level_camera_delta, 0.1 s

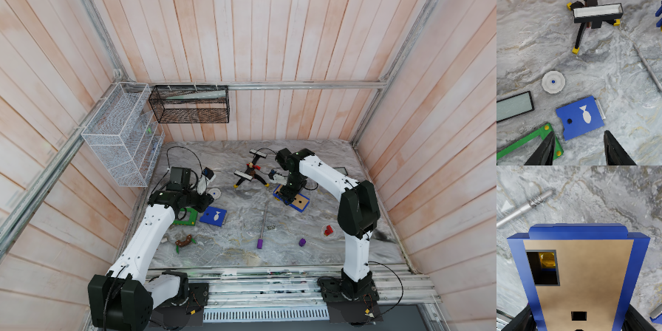R 180 783 460, 4 100 -2, 63 -1 78, 74. L -164 703 412, 34 79 50, 83 0 -56, 47. Camera 880, 0 78 63, 100 0 0

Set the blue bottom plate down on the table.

R478489495502476504486 L500500500500500500500
